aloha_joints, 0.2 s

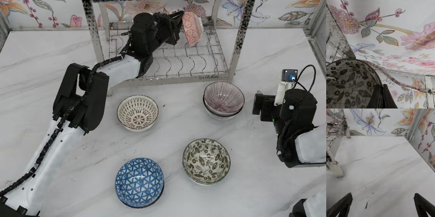R joints 2 91 15 55 11 0, 367 -326 80, 92 -17 -35, -15 -98 9, 93. L joints -26 166 136 35 14 -106, 656 -71 134, 76 -65 7, 11 24 96, 7. Camera -123 -3 708, 58 -1 -81, -1 -100 0
[-0.461, 2.903, 2.372, 0.605, 0.240, -1.853, 0.08, 0.033, 1.595, 0.269, 0.955, 0.196, -0.006, 1.00]

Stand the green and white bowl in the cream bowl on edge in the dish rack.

[-0.467, 2.887, 2.397, 0.508, 0.237, -1.792, 0.00, 0.033, 1.595, 0.269, 0.955, 0.196, -0.006, 1.00]
